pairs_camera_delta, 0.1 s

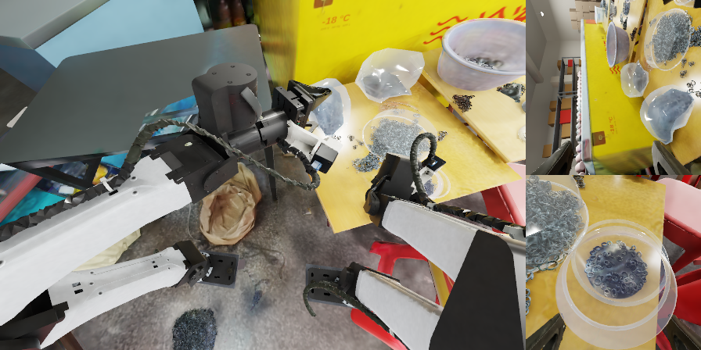R 409 39 488, 81 -7 59, 47 69 -55, 90. L 105 -124 327, 85 -40 33, -7 55 83, 69. Camera 548, -11 -44 -89

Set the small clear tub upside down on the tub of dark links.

R: rotation rx=+0.0 ry=+0.0 rz=+0.1 grip=+3 | L: position x=+0 y=+0 z=+0 rotation rx=+0.0 ry=-0.1 rz=+0.0 grip=+1
